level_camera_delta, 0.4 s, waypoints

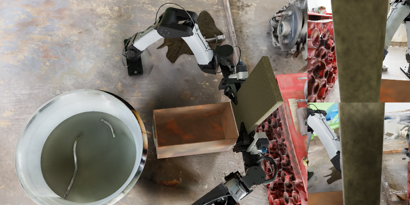R 325 971 313, -9 -16 98, 99 8 11, 19. L 314 981 407, 12 -15 -98, -99 -8 -11, 19. Camera 1199, 0 92 38, 100 0 0

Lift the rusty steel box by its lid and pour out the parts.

R493531498496499497481 L494531501504501499481
